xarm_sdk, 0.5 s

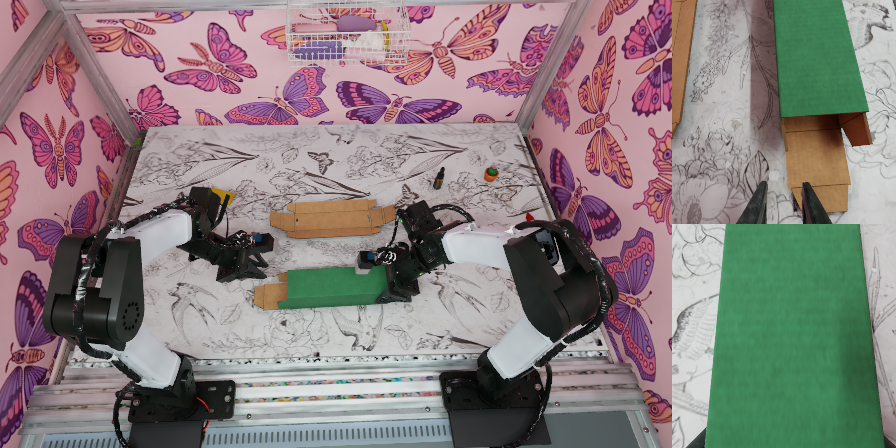R 225 -98 30, -4 59 -80, 100 2 -3, 67. L 255 158 67, -4 -67 -74, -100 6 0, 23. Camera -156 9 877, 54 -2 -84, -4 -100 0
right.set_servo_cartesian([225.3, -98.4, 29.9, -178.0, -36.4, 90.1])
right.set_gripper_position(624)
left.set_servo_cartesian([254.7, 157.6, 67.4, 179.7, -41.8, -93.3])
left.set_gripper_position(214)

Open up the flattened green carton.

right.set_servo_cartesian([221.2, -97.0, 29.0, -181.0, -35.4, 86.7])
right.set_gripper_position(570)
left.set_servo_cartesian([237.8, 158.1, 67.4, 181.4, -44.7, -95.2])
left.set_gripper_position(164)
